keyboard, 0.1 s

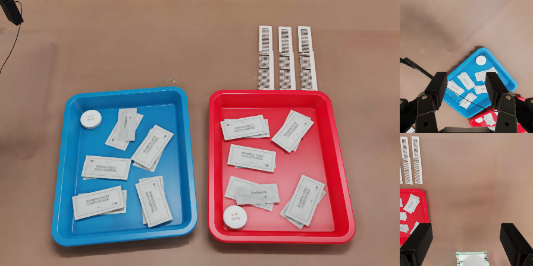R 472 260 553, 1 100 -3, 100 -1 -2, 82. L -326 424 444, -3 100 -3, 61 4 79, 57. Camera 702, -1 86 51, 100 1 0

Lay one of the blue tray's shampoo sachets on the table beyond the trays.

L> d17 f20 s10 q4 x1
